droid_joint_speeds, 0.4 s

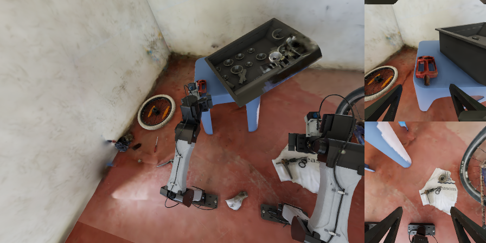R joints -12 77 99 -84 -7 -10, 276 -249 323, 49 2 -87, 0 -100 -2, 92. L joints -9 85 103 -35 -13 -4, 437 184 454, 95 9 -29, 9 -100 0, 92. Camera -15 -5 998, 46 37 -81, 18 -93 -32

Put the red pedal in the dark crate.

[0.00, 0.00, 0.00, 0.00, 0.00, 0.00, 0.00, 0.02, 0.18, 0.00, 0.21, -0.03, 0.00, 0.00]
